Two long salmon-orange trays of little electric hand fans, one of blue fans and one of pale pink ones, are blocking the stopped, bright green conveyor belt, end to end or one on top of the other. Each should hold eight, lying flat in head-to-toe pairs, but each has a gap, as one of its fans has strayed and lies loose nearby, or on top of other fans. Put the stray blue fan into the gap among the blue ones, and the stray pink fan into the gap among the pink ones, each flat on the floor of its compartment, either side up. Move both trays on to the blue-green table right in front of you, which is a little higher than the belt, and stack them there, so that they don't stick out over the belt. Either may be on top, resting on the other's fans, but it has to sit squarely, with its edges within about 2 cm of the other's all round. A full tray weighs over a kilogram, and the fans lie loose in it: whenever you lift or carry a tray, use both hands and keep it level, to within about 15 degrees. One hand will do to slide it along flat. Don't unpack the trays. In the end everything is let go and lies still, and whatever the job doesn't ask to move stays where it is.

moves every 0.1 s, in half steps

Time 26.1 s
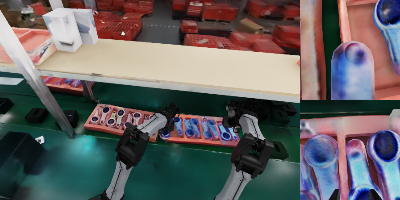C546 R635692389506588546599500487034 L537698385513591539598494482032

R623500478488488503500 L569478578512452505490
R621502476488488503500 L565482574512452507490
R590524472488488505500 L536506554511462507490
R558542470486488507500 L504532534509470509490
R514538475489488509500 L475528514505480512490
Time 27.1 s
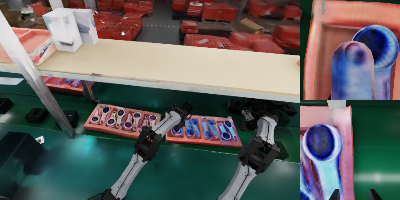C546 R659696385504591542600500490034 L550703393503591542600495503032

R492496499 L483494523511494507490
R494500498 L489494517508494505490
R494506498 L495492512508496501490
R496508498 L501492510506498500490
R498506500 L503490508
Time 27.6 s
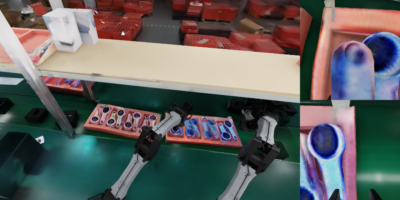C546 R658696385503591542600501492034 L548703395499589545600499506032

L504492504
L504492504
L504494502
L502494502
L502494502
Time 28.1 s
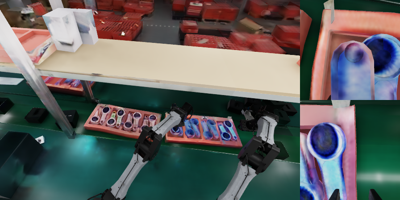C546 R658696385502591541600501492034 L549703395499589546600498506032

L502494500
L502494500
L502494500
L502494500
L502496500
L502496500
L502496500
L502496500
L502496500
L500496506
L497498512
L493502516
L489518515
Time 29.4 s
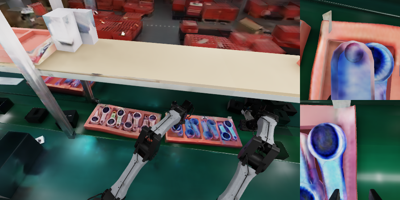C546 R658696385502591542600501492034 L550699398502587549600494506032

L486530507494498506490
L488538499491500509490
L491536493491500509490
L493528492492502507490
L491524491494502506490
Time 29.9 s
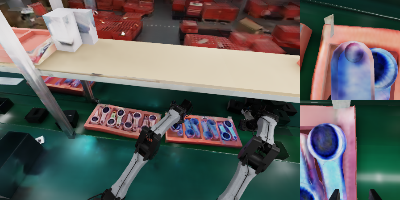C546 R658696385503591542600501492034 L549700400502588548600495507032

L493524492494500506490
L493524492494500506490
L494518494496500504490
L496512496
L498506498
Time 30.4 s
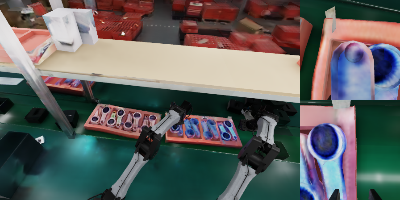C546 R658696385503591542600501492034 L548703398500589546600497507032

hold
hold
hold
hold
L502494502
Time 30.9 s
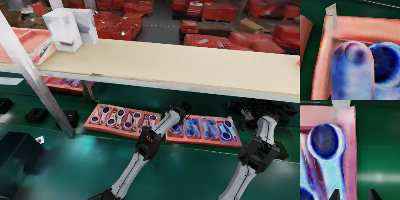C546 R658696385503591542600501492034 L548704398499589545600498507032

L502494504
L502494502
L502508502
L500524502
L500532500
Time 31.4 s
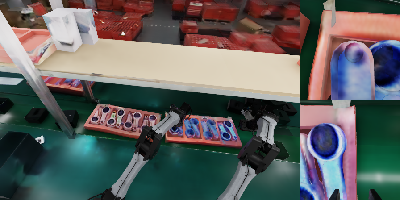C546 R658696385502591542600501492034 L547708398498590544600499507032

L502522504
L507506510506500496490
L509492511508500495490
L509496511506500496490
L509502511506500496490
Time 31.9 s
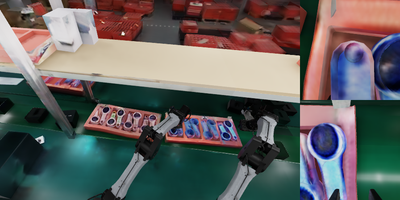C546 R658696385502591542600501492034 L547712397497590543600500507032

L509508511506500496490
L509512511506500496490
L509518511506500494490
L509518511504500494490
L509516511504500494490
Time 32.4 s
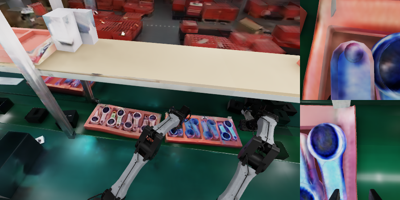C546 R658696385502591542600501492034 L547712397497589545600500507032

L509516511504500494490
L509516511504500494490
L509516511502500494490
L509516511
L509516511
L509516511
L509516511
L509516511502500494514
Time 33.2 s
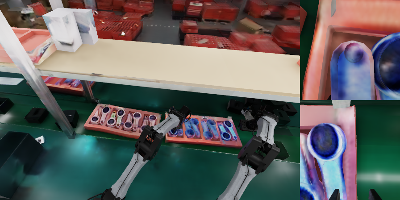C546 R658696385503591542600501492034 L547712397497589545600500507032

L509516511502500494506
L509516511502500494505
L502520504
L502520500
L502520494
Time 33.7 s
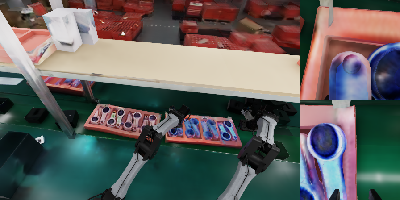C546 R658696385503591542600501492034 L548713399499588547600497507038

L501516492
L501484488
L499450484
L497422482
L495396482
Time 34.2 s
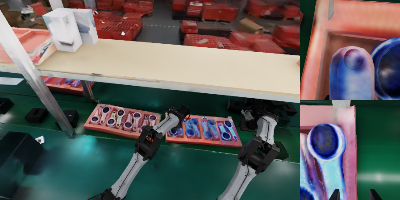C546 R658696385503591542600501492034 L547712398499589545600497507038

L481384487500504502500
L467384484496510504500
L445404490490520507500
L430416499490526507500
L438424504494520504500
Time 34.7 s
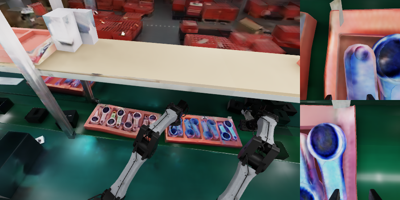C546 R658696385503591542600501492034 L542704398500592539600500498038

L458434501498514502500
L485444489502510500500
L501446484502508500500
L503444484504506498500
L503440490506504498500
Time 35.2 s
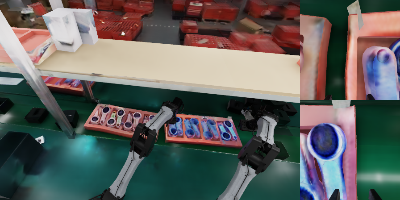C546 R658696385503591542600501492034 L537702398500593537600502494038

L503442492508502497500
L502456496506500498500
L500480500
L496502500
L494512502
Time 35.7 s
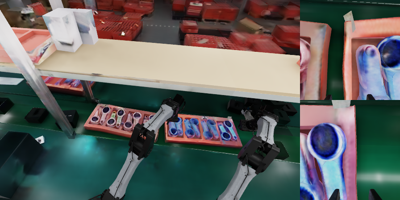C546 R658696385503591542600501492034 L538694397503592540600500493038

L496514502
L496512504
L496512504
L496512504
L498512504
L498512504
L498510502
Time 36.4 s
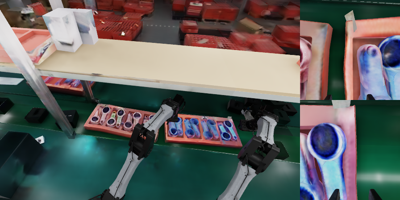C546 R658696385503591542600501492034 L538694397502592540600500493038

L500512502
L500510502
L500510502
L500506502
hold
hold
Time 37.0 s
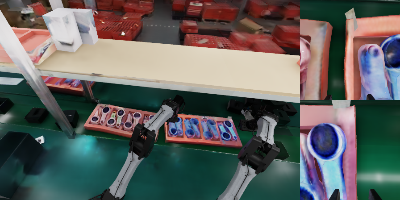C546 R658696385503591542600501492034 L538696397502592539600501493038

hold
hold
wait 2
R501518508 L500518498
R501532514 L498532498
R501544518 L496544498
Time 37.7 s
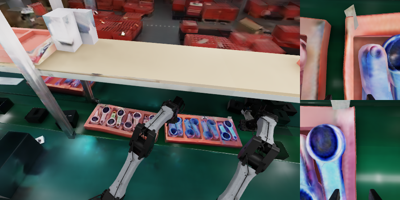C546 R658697386503591542600501492034 L538701397501593538600502493038

R501550518498498500500 L496530500
R501548514 L502512506506502496500
R501540510 L504504506506502496500
R503530508 L504496506506502496500
R503526508 L504492506506502496500
